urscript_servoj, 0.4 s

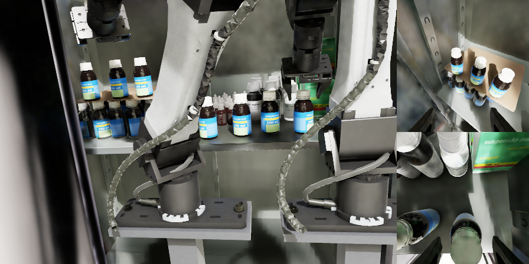R joints 5 85 58 -33 3 6, 361 -102 96, 50 -1 -87, -2 -100 0, 61. L joints 44 53 49 -17 9 3, 256 343 269, 76 54 -36, 58 -82 1, 64. Camera -406 1 248, 94 20 -29, 18 -98 -10
servoj([0.0933, 1.4866, 1.0051, -0.5748, 0.0552, 0.0974]) # right
rq_move(87) # right
servoj([0.7721, 0.9270, 0.8526, -0.2972, 0.1508, 0.0519]) # left
rq_move(81) # left

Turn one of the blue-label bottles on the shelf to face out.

servoj([0.0936, 1.5187, 1.0175, -0.5337, 0.0585, 0.0959]) # right
rq_move(197) # right
rq_move(77) # left
